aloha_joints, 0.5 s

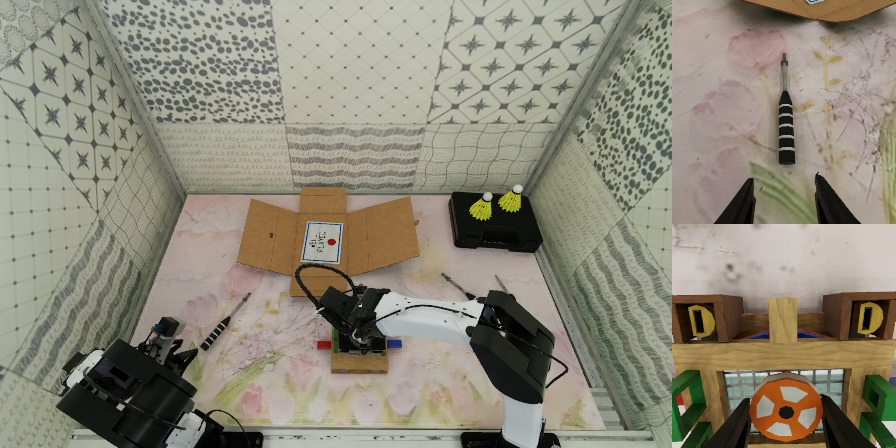R joints 59 110 74 -47 11 59, 221 -3 41, 20 0 -98, -1 -100 0, 49. L joints 65 79 33 -49 53 98, 192 398 71, 68 -40 -62, -50 -86 0, 42. Camera -109 49 882, 64 1 -77, 0 -100 0
[1.128, 1.384, 0.567, -0.852, 0.922, 1.709, 0.46, 1.028, 1.921, 1.300, -0.823, 0.184, 1.022, 0.54]

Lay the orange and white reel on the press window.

[1.128, 1.384, 0.567, -0.852, 0.922, 1.709, 0.46, 1.028, 1.929, 1.304, -0.820, 0.181, 1.023, 0.49]
